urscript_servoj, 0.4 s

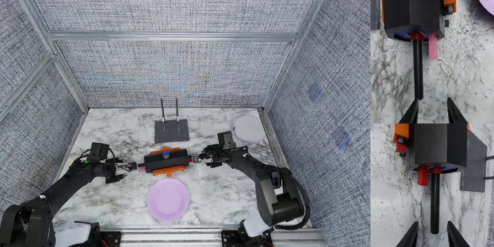R joints 14 90 49 -13 -25 -87, 349 -151 78, 42 52 -74, 81 15 56, 39. L joints -6 73 40 -33 18 75, 270 223 76, 37 -35 -86, -93 -15 -34, 36. Camera -126 -51 887, 65 -1 -76, -1 -100 1
servoj([0.2380, 1.5716, 0.8497, -0.2343, -0.4295, -1.5232]) # right
rq_move(150) # right
servoj([-0.1108, 1.2655, 0.7001, -0.5745, 0.3111, 1.3052]) # left
rq_move(159) # left

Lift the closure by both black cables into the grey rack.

servoj([0.2489, 1.5888, 0.8443, -0.1934, -0.4088, -1.5142]) # right
servoj([-0.1172, 1.2779, 0.6774, -0.4410, 0.2846, 1.2876]) # left
